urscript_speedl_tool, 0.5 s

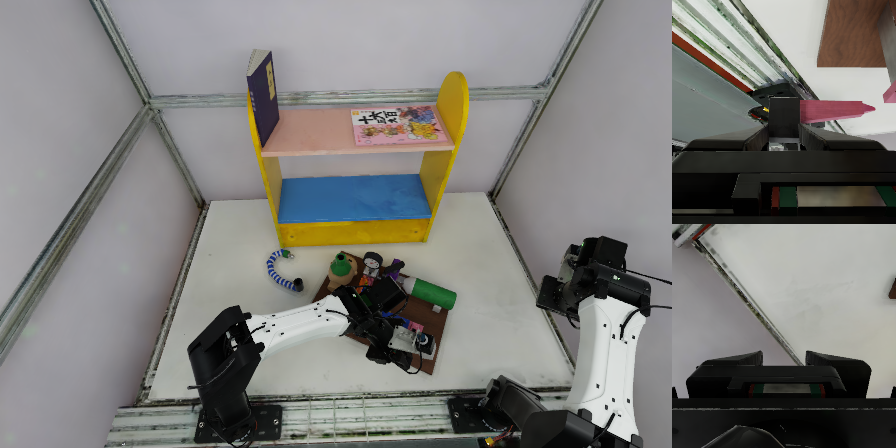R 486 656 315, 28 90 32, -87 9 49, 42. L 149 747 219, 61 72 -34, 46 3 89, 21. Camera 877, -1 76 65, 100 2 0

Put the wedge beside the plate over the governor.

speedl(in_tool([-0.001, -0.004, -0.001, 0.01, 0.01, 0.01]), a=5) # right
rq_move(137) # right
speedl(in_tool([0.001, 0.001, 0.000, 0.00, 0.00, 0.00]), a=5) # left
rq_move(227) # left
